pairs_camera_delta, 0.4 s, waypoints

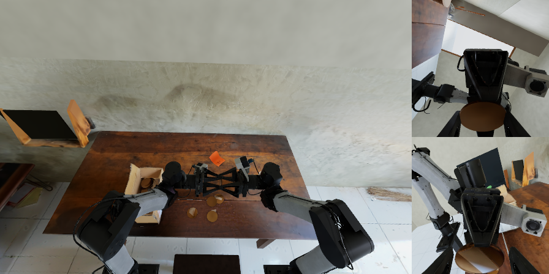R 64 177 701, -100 -1 -3, -2 -46 89, 64. L 49 181 702, 100 3 2, 4 -89 -46, 48. Camera 867, 3 -67 -74

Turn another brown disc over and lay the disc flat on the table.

R: position x=+0 y=+1 z=+0 rotation rx=-0.2 ry=+0.0 rz=-0.2 grip=-21 | L: position x=+0 y=+0 z=+1 rotation rx=-0.3 ry=-0.3 rz=-0.1 grip=-3
